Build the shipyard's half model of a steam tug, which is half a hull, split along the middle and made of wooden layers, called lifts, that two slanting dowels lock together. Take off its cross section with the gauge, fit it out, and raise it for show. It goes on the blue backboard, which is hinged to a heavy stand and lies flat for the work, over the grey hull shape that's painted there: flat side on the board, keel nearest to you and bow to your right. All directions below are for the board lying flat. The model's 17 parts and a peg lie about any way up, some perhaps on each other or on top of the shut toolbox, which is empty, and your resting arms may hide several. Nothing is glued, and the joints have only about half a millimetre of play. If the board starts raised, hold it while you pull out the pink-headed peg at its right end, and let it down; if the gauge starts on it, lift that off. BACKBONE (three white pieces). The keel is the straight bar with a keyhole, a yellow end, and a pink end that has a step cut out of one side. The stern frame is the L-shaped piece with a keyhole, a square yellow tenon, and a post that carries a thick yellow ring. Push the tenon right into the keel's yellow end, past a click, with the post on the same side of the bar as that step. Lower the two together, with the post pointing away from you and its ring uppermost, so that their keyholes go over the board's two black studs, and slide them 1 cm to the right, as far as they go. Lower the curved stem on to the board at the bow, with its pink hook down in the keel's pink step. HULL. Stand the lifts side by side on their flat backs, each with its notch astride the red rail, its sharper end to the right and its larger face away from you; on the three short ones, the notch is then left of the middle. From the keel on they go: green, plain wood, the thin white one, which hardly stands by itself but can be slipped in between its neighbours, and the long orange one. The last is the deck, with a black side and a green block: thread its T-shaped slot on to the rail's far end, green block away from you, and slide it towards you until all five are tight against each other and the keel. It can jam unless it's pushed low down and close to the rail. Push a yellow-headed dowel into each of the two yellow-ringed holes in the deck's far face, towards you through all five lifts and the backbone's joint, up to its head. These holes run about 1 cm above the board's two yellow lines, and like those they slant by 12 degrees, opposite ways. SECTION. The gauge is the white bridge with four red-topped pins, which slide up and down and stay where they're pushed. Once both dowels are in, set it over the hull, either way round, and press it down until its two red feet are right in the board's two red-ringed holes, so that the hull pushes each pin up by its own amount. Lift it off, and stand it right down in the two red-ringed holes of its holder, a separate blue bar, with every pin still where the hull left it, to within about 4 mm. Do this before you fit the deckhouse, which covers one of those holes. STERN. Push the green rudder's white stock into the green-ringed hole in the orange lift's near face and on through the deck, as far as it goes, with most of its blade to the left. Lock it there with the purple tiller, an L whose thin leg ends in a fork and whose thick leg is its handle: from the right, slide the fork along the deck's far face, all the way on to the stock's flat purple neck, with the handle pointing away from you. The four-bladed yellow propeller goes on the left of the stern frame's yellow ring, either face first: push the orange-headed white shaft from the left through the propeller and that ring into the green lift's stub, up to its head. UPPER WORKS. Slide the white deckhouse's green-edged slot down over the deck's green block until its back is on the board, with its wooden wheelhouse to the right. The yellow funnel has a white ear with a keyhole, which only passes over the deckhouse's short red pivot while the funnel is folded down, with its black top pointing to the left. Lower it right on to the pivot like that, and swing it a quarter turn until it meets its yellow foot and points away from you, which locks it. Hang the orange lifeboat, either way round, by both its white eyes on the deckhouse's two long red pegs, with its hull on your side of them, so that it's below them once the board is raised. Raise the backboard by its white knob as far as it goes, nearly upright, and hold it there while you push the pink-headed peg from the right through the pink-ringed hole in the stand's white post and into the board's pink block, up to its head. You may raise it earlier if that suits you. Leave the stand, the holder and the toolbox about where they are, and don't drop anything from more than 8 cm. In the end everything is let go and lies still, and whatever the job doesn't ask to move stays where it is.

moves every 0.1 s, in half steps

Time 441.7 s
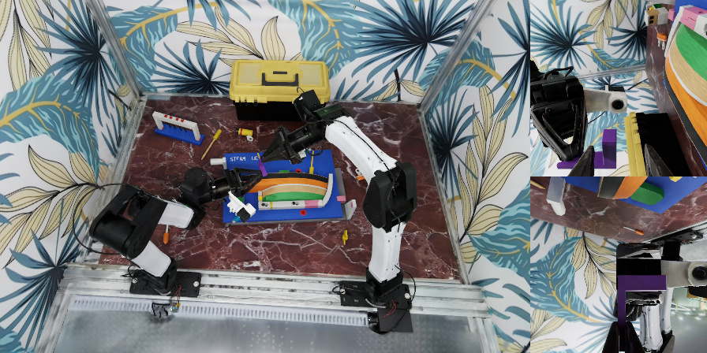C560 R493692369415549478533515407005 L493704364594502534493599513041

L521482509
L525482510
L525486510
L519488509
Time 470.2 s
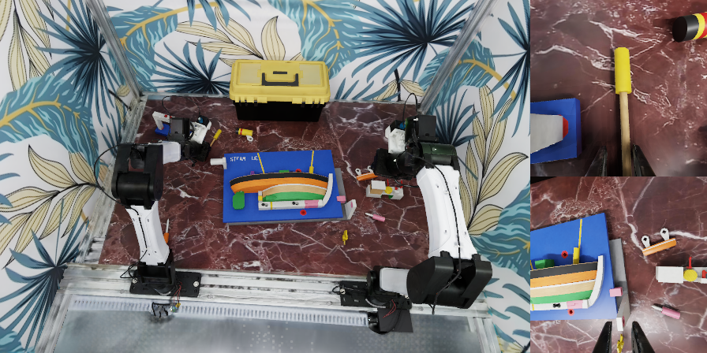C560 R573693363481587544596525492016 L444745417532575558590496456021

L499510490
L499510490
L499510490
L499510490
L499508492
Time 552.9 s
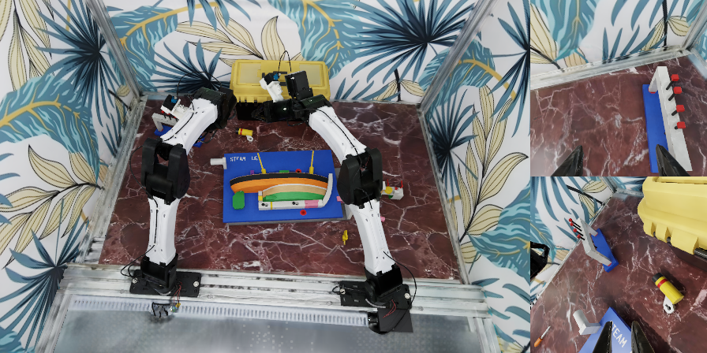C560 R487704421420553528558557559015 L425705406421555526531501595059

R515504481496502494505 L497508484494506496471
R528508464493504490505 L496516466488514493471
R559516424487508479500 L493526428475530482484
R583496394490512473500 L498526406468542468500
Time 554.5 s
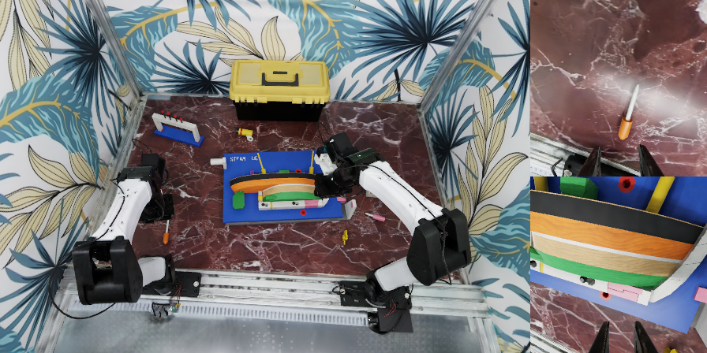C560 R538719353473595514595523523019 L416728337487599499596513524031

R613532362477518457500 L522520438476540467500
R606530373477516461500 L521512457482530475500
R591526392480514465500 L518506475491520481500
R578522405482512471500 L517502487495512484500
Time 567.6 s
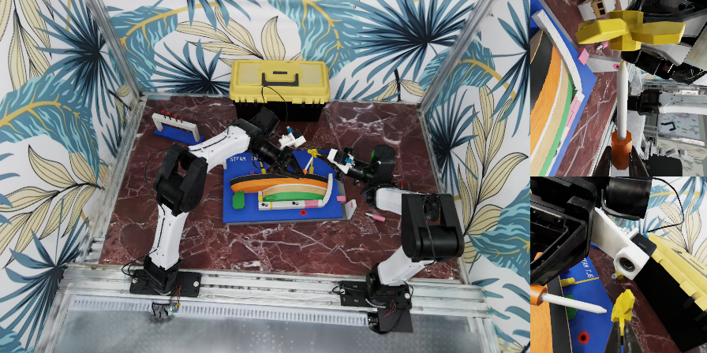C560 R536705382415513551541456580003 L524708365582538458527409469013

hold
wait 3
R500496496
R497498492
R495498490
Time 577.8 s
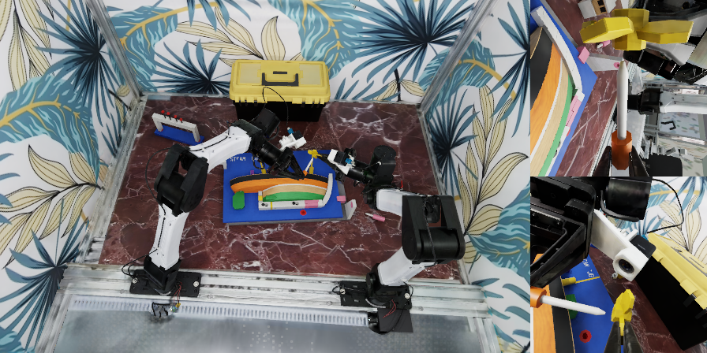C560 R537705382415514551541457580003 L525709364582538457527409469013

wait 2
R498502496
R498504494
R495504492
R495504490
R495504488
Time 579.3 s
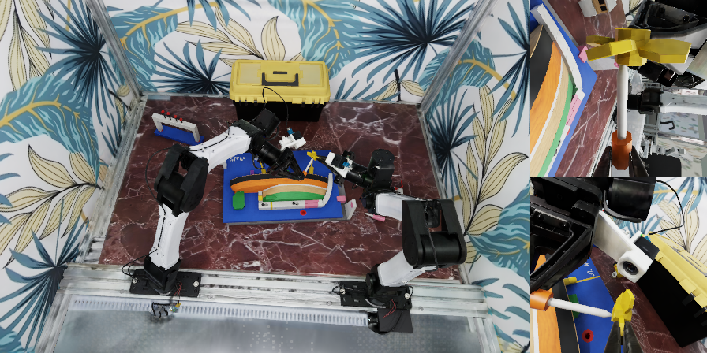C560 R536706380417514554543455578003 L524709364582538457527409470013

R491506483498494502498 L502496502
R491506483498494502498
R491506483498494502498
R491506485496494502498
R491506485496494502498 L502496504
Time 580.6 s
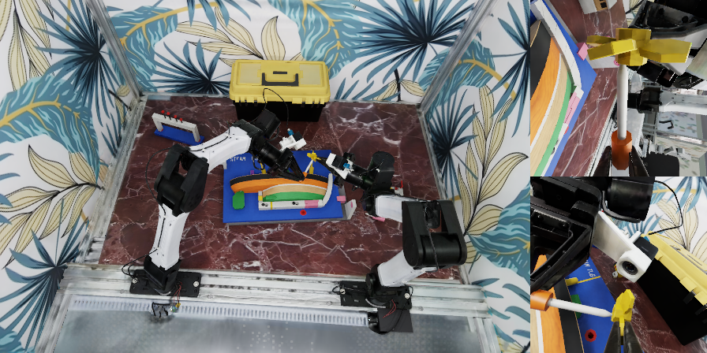C560 R536706379417513554545457578003 L524709363581538456528408471013

R495516490494492502498 L503496508
R493516490494492502498 L503498508
R491514489494492502498 L503498508
R491512487494492500498 L503498508
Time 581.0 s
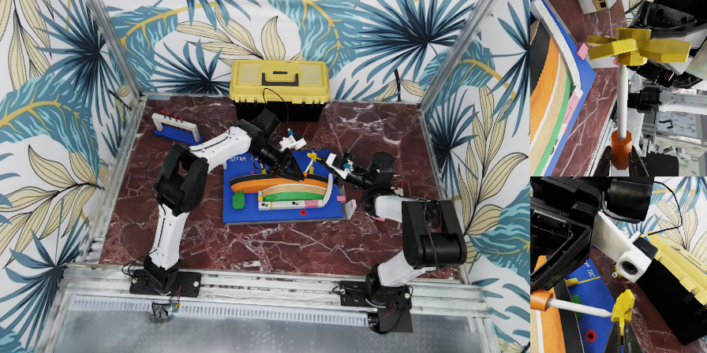C560 R536706379417513554545457578003 L524709363581538456528408471013

R489512485494492500498 L503498508
R489510483494492500498 L503498508
R489510483494492500498 L503498508
R489510483494492500498 L503498508506500498490
R489510485494492500498 L503498510506500498490
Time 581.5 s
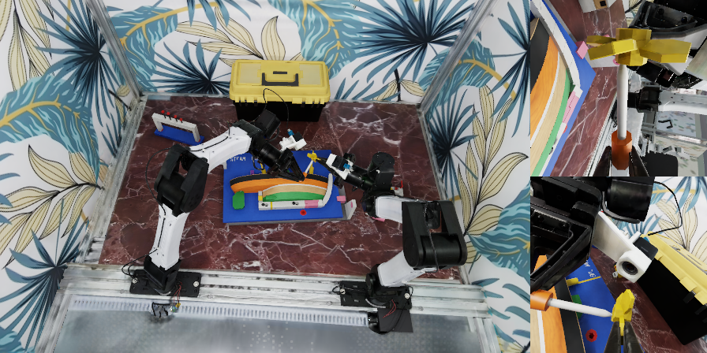C560 R536706379417513554545457578003 L524709363581538456528408472013

R489510485494492500498 L501498510506500498490
R489508485496492500498 L503498512508498497490
R489508487496492500498 L503496512508498497490
R491508487496492500498 L503496512508500497490
R491508487496492500498 L503498512508500497490
R496506494494492500498 L503498512508500497490
R500506500494492502498 L503498514508500497490
R500506500494494502498 L503498514510500495490
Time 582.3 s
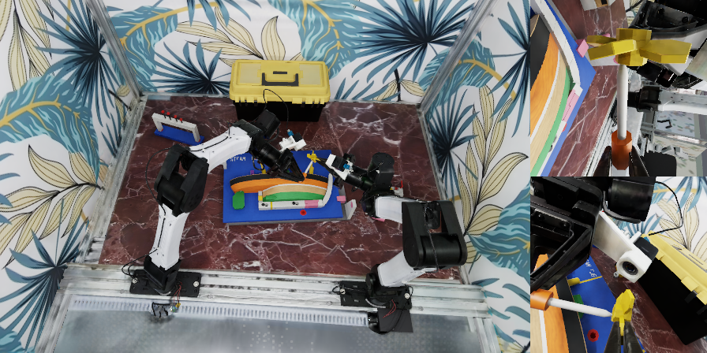C560 R536706378417513554545458579003 L524709362581538456528408472013

R504504506494494502498 L503498512508500495490
R507506510494494500498 L503498512508500497490
R507506512494494500498 L503498510506498498490
R509510513492494501498 L503502508
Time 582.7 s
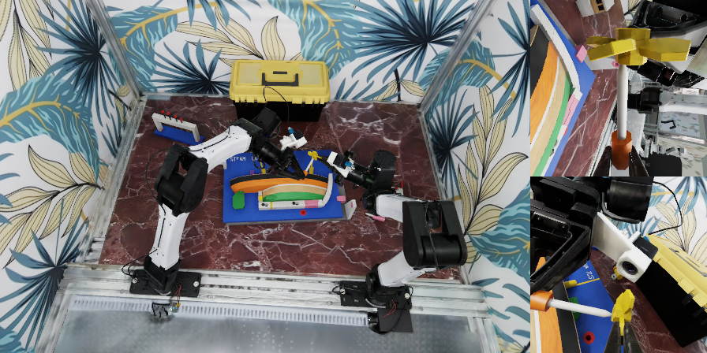C560 R536704380417512554544457579003 L525708364582539457527409469013

R511516515490494501498 L500506504
R511518513490494501498 L498506500
R509518511492496501498 L496506498
R509520509492498499498 L496506494
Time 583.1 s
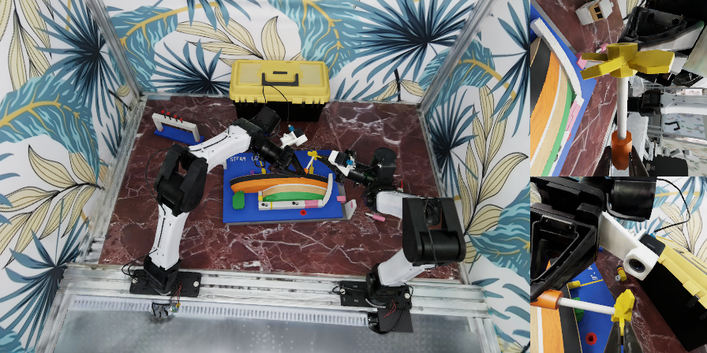C560 R536705380414512550542459581003 L525708365583539459525409466013

R511514513 L495508490492500505490
R513514515496504498498 L495508490492500505490
R513512515496504498498 L495508490492500505490
R515510517498506498498 L495506492492500505490
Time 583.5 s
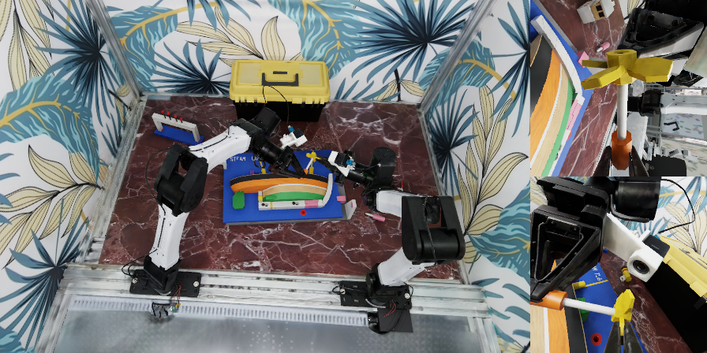C560 R535706379413513547539462584003 L525708365582539459526409467013

R513506517500508496498 L495504492494500502490
R513504517502510496498 L497502492
R513504515502510498498 L497502492
R513500513502510498498 L498500494
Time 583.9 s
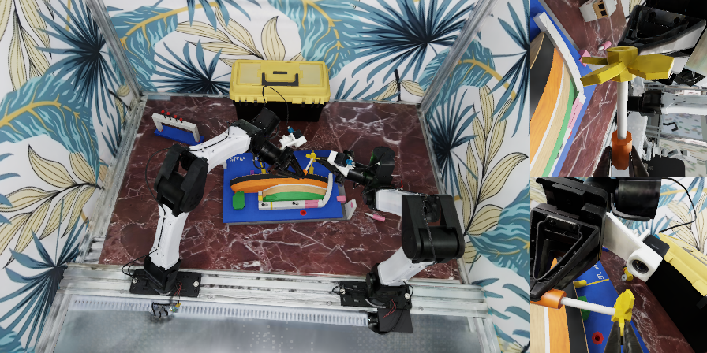C560 R535707380413514547539462584003 L525709365582539459527409468013

R511500513502508498498 L498498494
R507498510502506500498 L500496496
R498496502 L500496496
R494494498 L502496494
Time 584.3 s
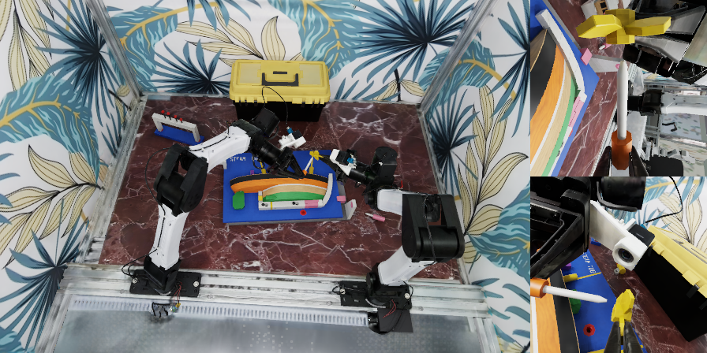C560 R538707382416515552543462582003 L524709365582539458528409469013

R494492496 L502496496
R494492496 L502496496
R494494496 L502496496
R494496496 L502496496
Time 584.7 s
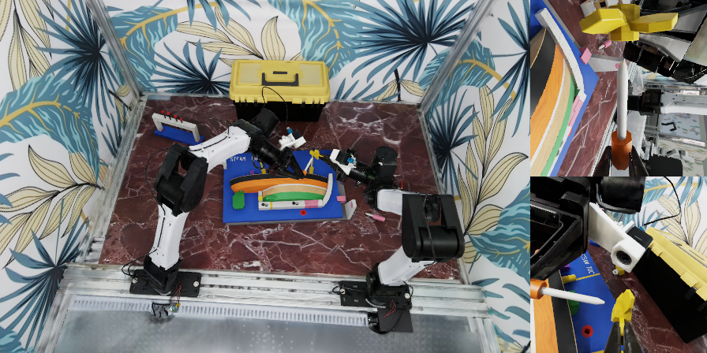C560 R538707382416514552543461581003 L524709365582539458528409469013

R496498496 L502496496
R496498496 L502498498
R498500496
R498500496
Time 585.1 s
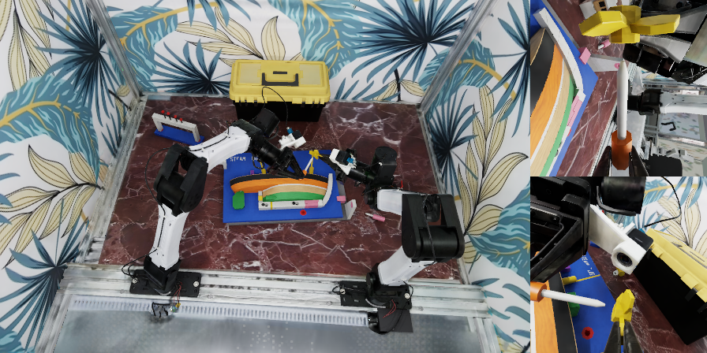C560 R538707382415514552543461581003 L524709364582539458527409470013

hold
hold
hold
hold
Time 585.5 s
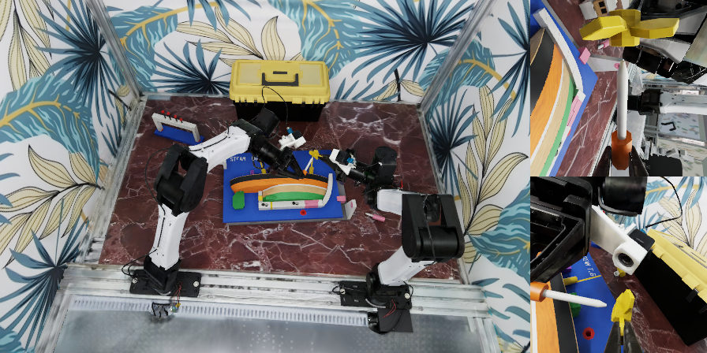C560 R537706382415514551543461582003 L524709364582539458527409469013

hold
R496498500504498498498
R494496502510496497498
R494496502510498497498
R496496504508498497498
R498498504506500496498
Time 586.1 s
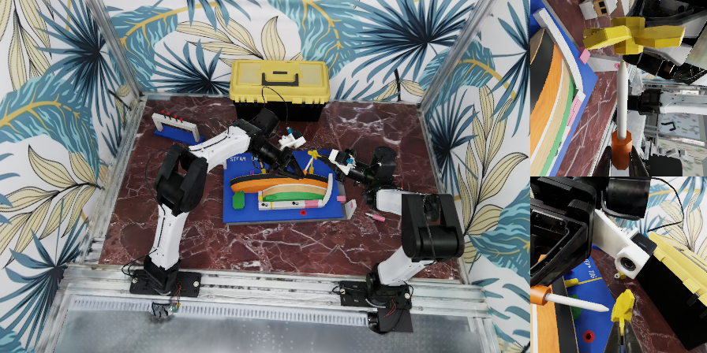C560 R537706381414513550542460581003 L524709364582539458527409469013

R500500504506500496498
R500500504
R500500504
R500500504
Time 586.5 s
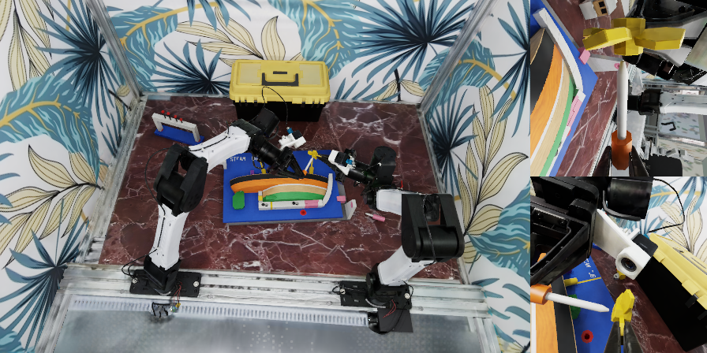C560 R537706381414513550541457581003 L524709364582539458527409469013

R500500504
hold
hold
hold
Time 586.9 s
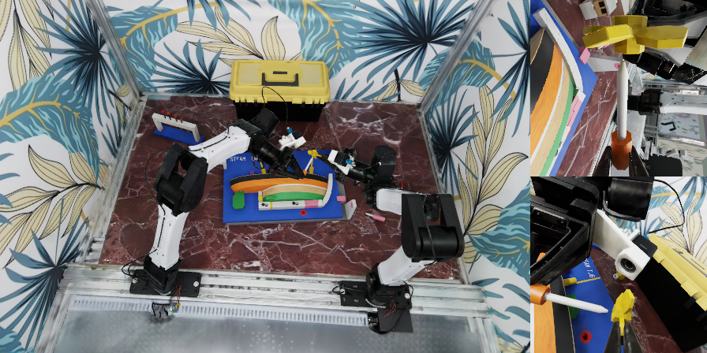C560 R536706381414513550540456581003 L524709364582539458527409469013

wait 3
R504502502
R506504502
R506504502
R506502502
R506500502
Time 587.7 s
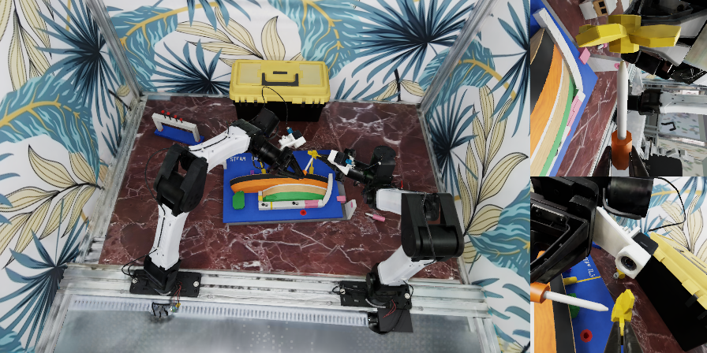C560 R537706382414513550540457581003 L524709364582539458527409469013

R506500502
R506500502
R506500502
hold
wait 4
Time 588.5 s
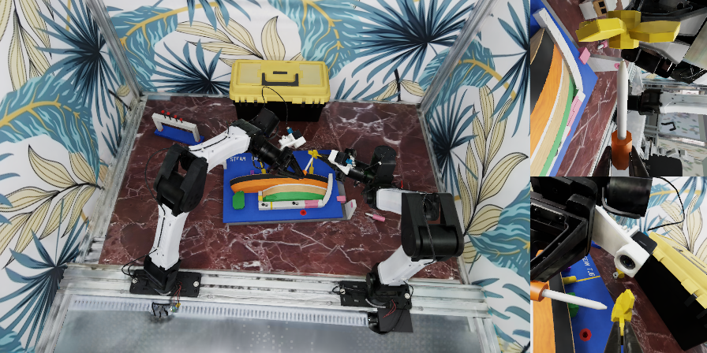C560 R537706382414513550540457581003 L524709364582539458527409469013

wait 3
R498500496
R495500492
R493500490
R495502490
R497502488
R495502486
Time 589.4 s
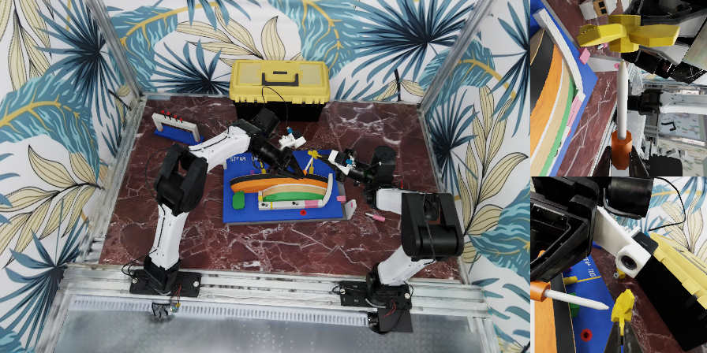C560 R537706381414513550540457581003 L524709365582539458527409469013

R493500484
R489498483
R487494483
R487492483
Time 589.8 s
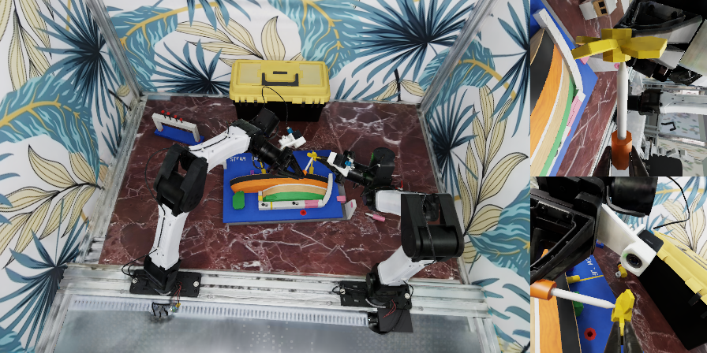C560 R536707381415514550540457581003 L524709365582539458527409469013

R487492483
R487492483
R489494483
R489494483
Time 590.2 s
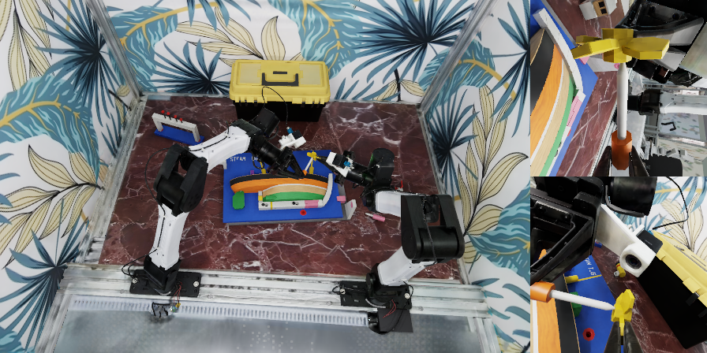C560 R536707381415514551541456580003 L524709365582539458527409469013

R489494483
R489494483
R489494485
R489496487
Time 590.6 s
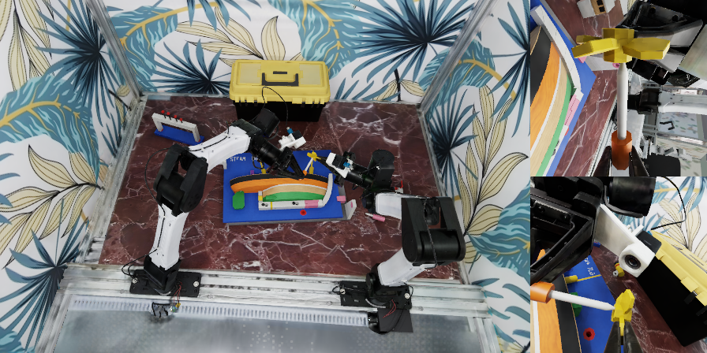C560 R536707380416514552542456579003 L524708364582538457527408470013

R489496489
R498500494
hold
R506500504
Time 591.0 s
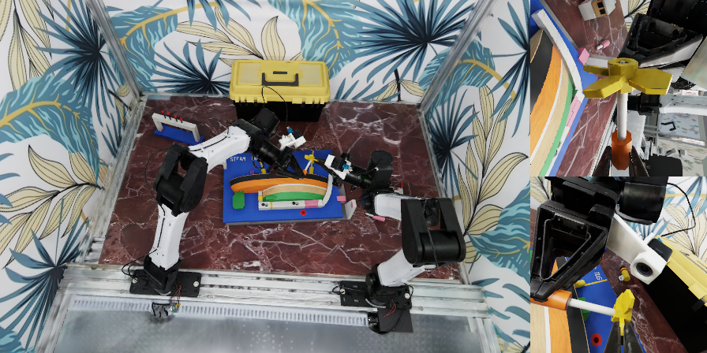C560 R534706378414513549540457581003 L524709365582538458527409469013

R506500506
R506500506
R506500506
R506500506
R504500506
R502500504
R502500504
R502500504
R502500504
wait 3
R498500496500504500498
R493500490
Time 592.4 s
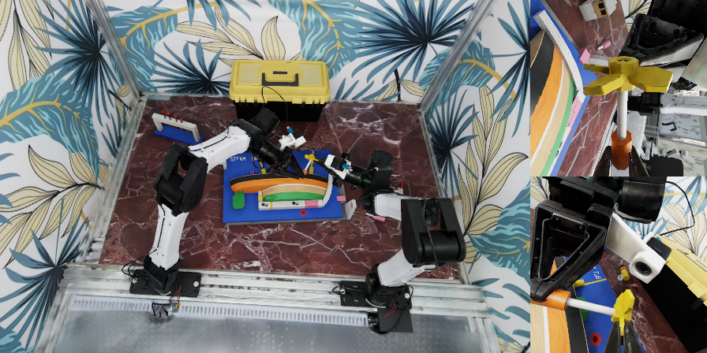C560 R534706378415513550541457581003 L524709365582539458527409469013

R493502484
R491502481
R489502483
R489502481
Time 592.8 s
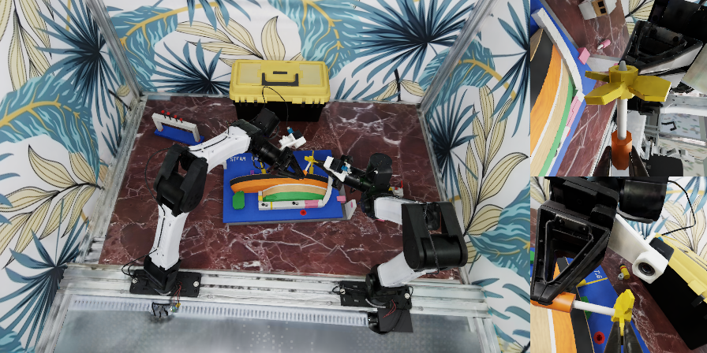C560 R534707376416514552542457580003 L525709364582539458527409469013

R489502481
R489500483
R491500487
R493500490
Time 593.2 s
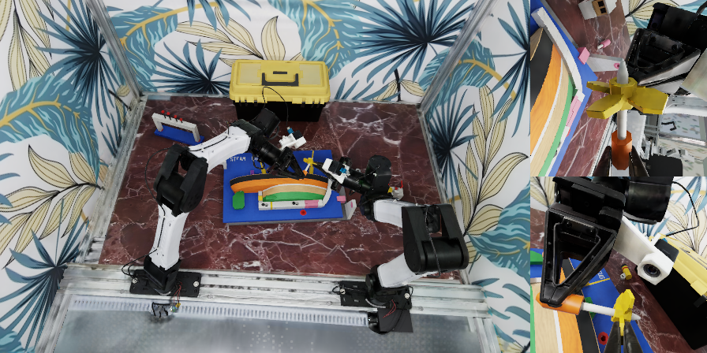C560 R533707375416514552542458580003 L525709364582539458527409469013

R493500492
R493500492
R495498492
R496498494
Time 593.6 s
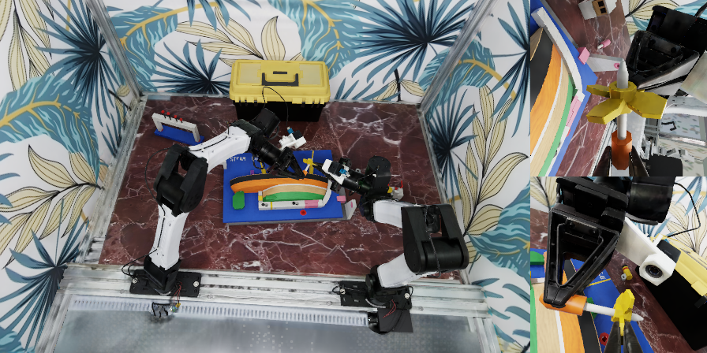C560 R532707374416514552542457580003 L525709364582539458527409469013

R498498496
hold
hold
hold
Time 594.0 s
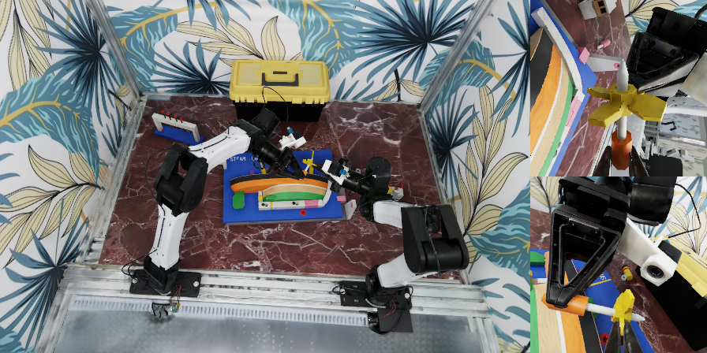C560 R532707374415514552542457580003 L525709364582539458527409469013

hold
R498498498502500500514
R498498498502500500509
R500498500502500500506
R502504502
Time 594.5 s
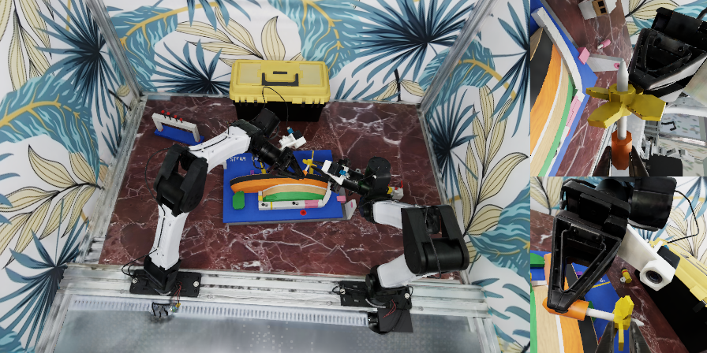C560 R532706374415512551542455579012 L525709364582539458527409469013

R502508500
R502508500
R502508500
R502506502
R502506502
R519504491 L490500499506506504490
R537500480 L478500495511510509490
R541498477484504497500 L449502493525520520490
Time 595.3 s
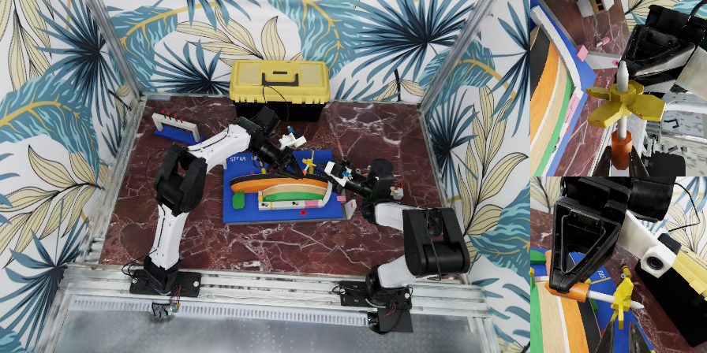C560 R534707373416513552543457579012 L524707364581540457527410467013

R531490482474508496500 L423514491538528532490
R508492493453512493500 L393528487545538543490
R495500508437518492500 L374540478550544553490
R489508521423526489500 L364548473552550557490
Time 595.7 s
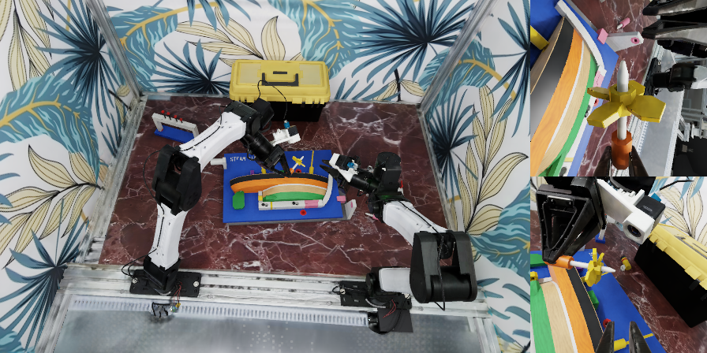C560 R537702373420524555548469582012 L512707364566563459533427440013

R489522521409534488500 L360550471554552559490
R493528516403538486500 L356544473560554556490
R497532514399540485500 L352538477564554554490
R499540512395540485500 L355546483566554554490
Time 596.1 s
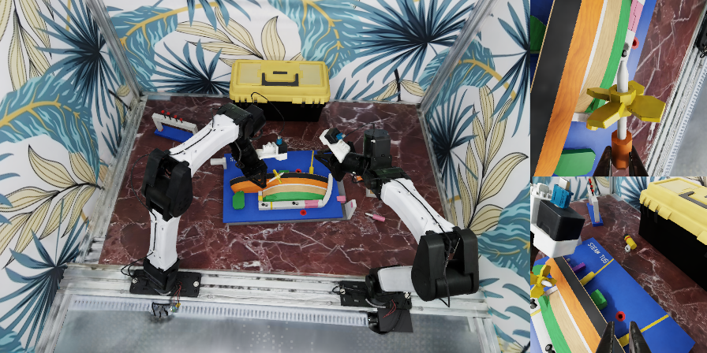C560 R534699378430549552559499581012 L492714359537587467530455416013

R500544506395540483500 L361556493566554554490
R500538500397540483500 L370566504568554554490
R498532494397540483500 L377568512567554552490
R499526490405538484500 L417562519555542539490
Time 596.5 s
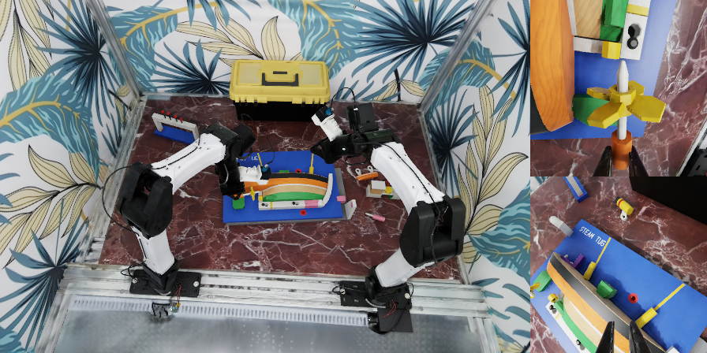C560 R531700384442573536573528562012 L472723355508599487514486402013

R499524484411534486500 L454556527540528525490
R502524476423528487500 L486544533527516514490
R500520474433522488500 L500536526519510509490
R502516470449516489500 L501522516510506505490
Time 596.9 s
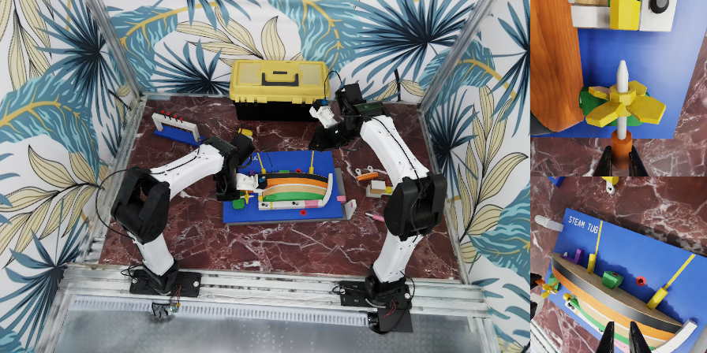C560 R531701386449584517582541540012 L470729358502600500507500400013

R500512472461510492500 L499516508506504506490
R500510474474506494500 L494514502502504506490
R501508482484502497500 L492514499501504508490
R499508486490500497500 L492514497499502508490
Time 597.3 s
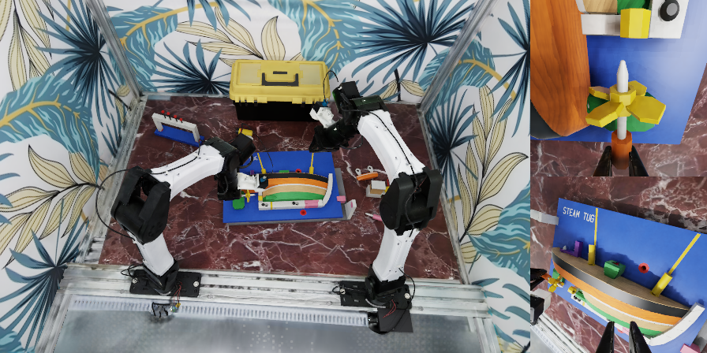C560 R531702383451587510584544532012 L470730360502600503506502400013

R497506490492498499500 L490512495499502508490
R497506492494498498500 L492512495498502506490
R496504496 L494510494
R498502498 L498506498
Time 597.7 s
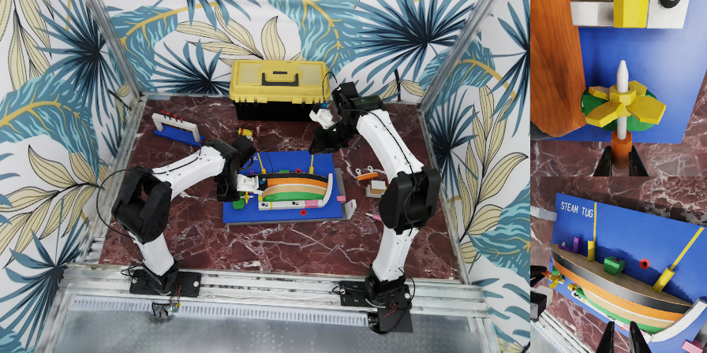C560 R531703382452587508584544531012 L469731359500600502505502400013

hold
hold
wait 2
L504502500
L506504500500502500490
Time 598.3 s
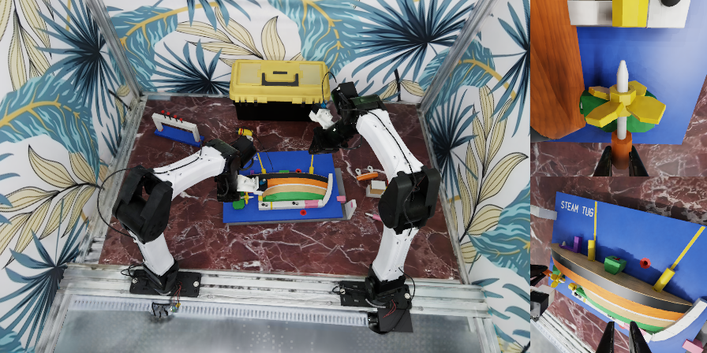C560 R531703382452587507584544531012 L469731359499600502505502400013

L510506499
L510508499
L508504499
L504502502
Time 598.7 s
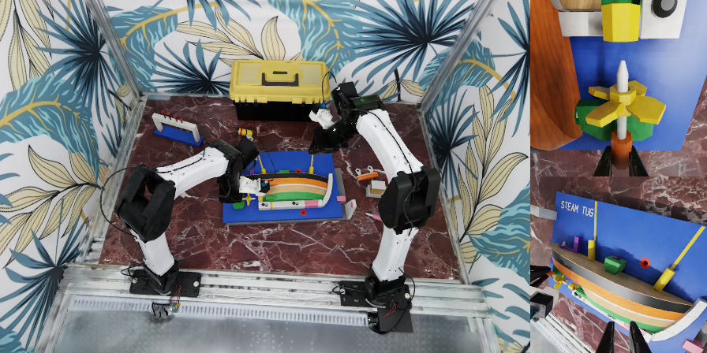C560 R531703382452587507584544531012 L471732358499600502503502400013

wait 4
L504498500
L508498501498498502490
L510498501
L510496501
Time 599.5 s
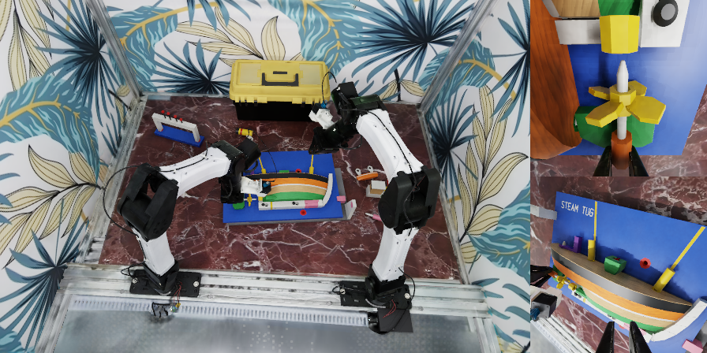C560 R531703382452587507584544531012 L472733358498600501502501400013

L508492501
L508490501
L510490503
L510492503
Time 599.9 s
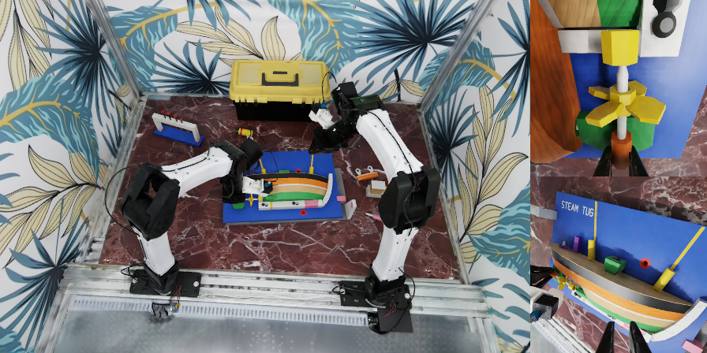C560 R531703382452587507584544531012 L473733359498600501503501400013

L512492501
L514492501
L518492501
L522492503
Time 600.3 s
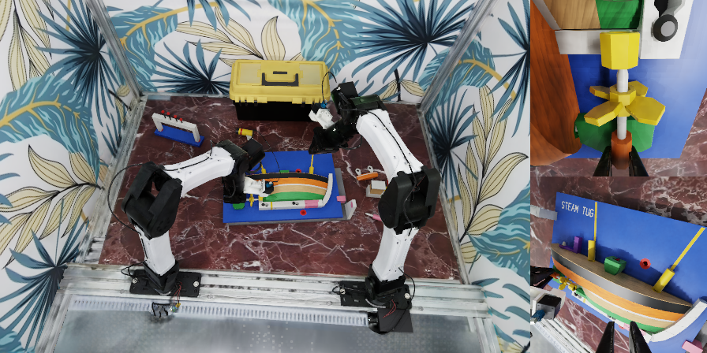C560 R531703382452587507584544531012 L473733358496600501503501400013

L522492503502498494490
L520492505502498494490
L520492505501498492490
L520492505501498492490
L520492505501498492490
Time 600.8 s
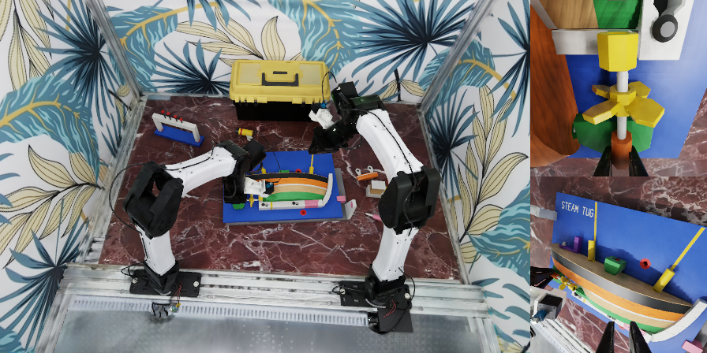C560 R531703382452587507584544531012 L473734358495600500504501400013

L520492505501498492490
L520492503501500492490
L518492505501500492490
L518492505501500492490
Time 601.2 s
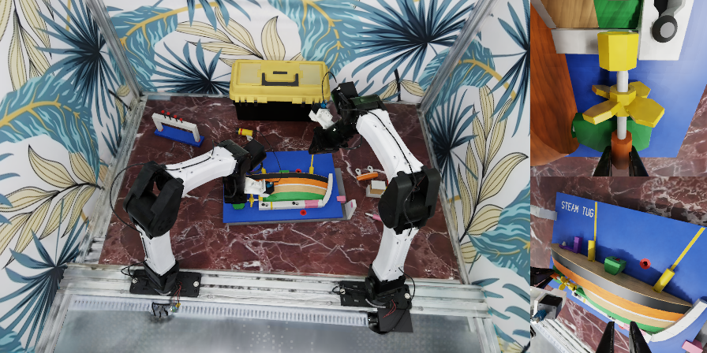C560 R531703382452587507584544531012 L473733358494600500505500400013

L518494505501502492490
L518496505501502492490
L518498505503502492490
L518498505503502492490
L515496509503500492490
L511494513503500490490
L511492513503500490490
L513488513503500490490
L513490513503500490490
